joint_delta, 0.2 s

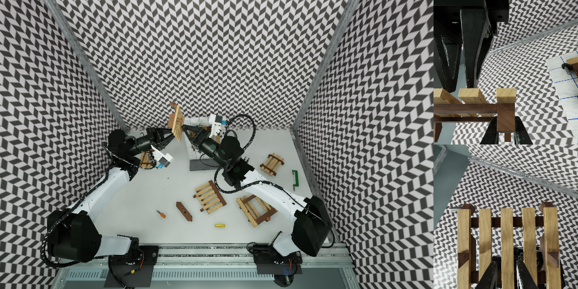R joints 44 86 71 30 -10 75, 327 55 441, 57 78 26, 39 2 -92, 18. L joints -8 80 61 35 59 99, 350 104 399, 35 -93 14, 40 1 -92, 13. Camera -113 -59 887, 63 1 -77, 0 -100 -1

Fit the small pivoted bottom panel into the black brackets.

R499509515491491495499 L500500500500500500487
